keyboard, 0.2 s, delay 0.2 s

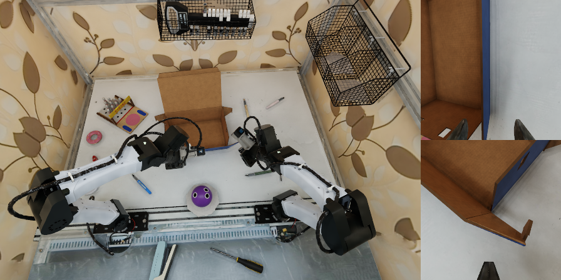R 119 810 388, -47 77 44, 68 0 73, 0. L -115 764 354, 24 88 42, 11 40 -91, 44. Camera 889, -1 88 48, 100 1 0

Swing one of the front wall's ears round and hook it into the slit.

L> a2 f13 w7
